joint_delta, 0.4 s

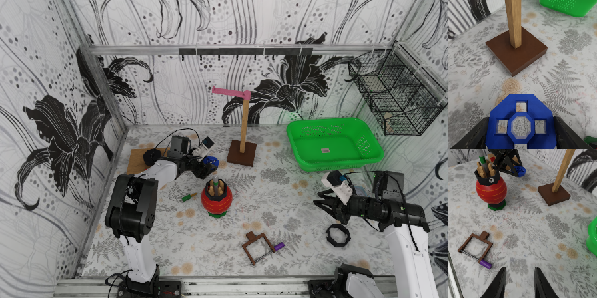R joints -14 50 53 -62 -49 -51, 210 -226 240, 50 65 -57, 79 -62 -1, 32. L joints -12 108 68 -7 33 28, 444 126 108, 45 -63 -62, -81 -58 0, 66. Camera -143 68 919, 63 0 -78, -1 -100 0

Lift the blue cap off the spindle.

R500500500500500500501 L513600517584550548494
